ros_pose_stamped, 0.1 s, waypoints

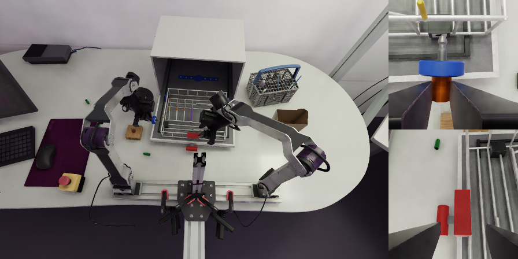R 223 -12 153, 7 57 -82, 100 -10 2, 42. L 307 225 111, 2 -26 -97, -99 13 -5, 16. Camera -188 14 920, 48 0 -88, 2 -100 1
right_pose: {position: {x: 0.2227, y: -0.0124, z: 0.1526}, orientation: {x: -0.705, y: -0.643, z: -0.227, w: 0.195}}
right_gripper: {position: 0.0424}
left_pose: {position: {x: 0.3068, y: 0.2250, z: 0.1113}, orientation: {x: 0.652, y: -0.747, z: 0.104, w: 0.078}}
left_gripper: {position: 0.0165}

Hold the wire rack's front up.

right_pose: {position: {x: 0.2193, y: -0.0117, z: 0.1508}, orientation: {x: -0.698, y: -0.651, z: -0.228, w: 0.191}}
right_gripper: {position: 0.0423}
left_pose: {position: {x: 0.3107, y: 0.2258, z: 0.0977}, orientation: {x: 0.668, y: -0.738, z: 0.057, w: 0.077}}
left_gripper: {position: 0.0000}
